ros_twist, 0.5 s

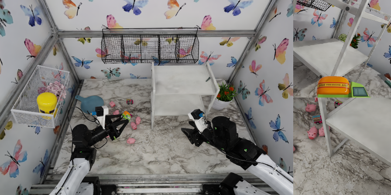R 226 -123 235, 66 56 -50, 65 -76 0, 47. L 254 165 256, 56 -82 5, -78 -51 36, 45. Camera -126 68 872, 63 -1 -77, -1 -100 1

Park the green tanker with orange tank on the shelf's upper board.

right_twist: {linear: {x: 0.000, y: 0.000, z: 0.000}, angular: {x: 0.00, y: 0.00, z: 0.00}}
right_gripper: {position: 0.046}
left_twist: {linear: {x: -0.031, y: -0.011, z: 0.003}, angular: {x: -0.04, y: -0.01, z: -0.09}}
left_gripper: {position: 0.040}
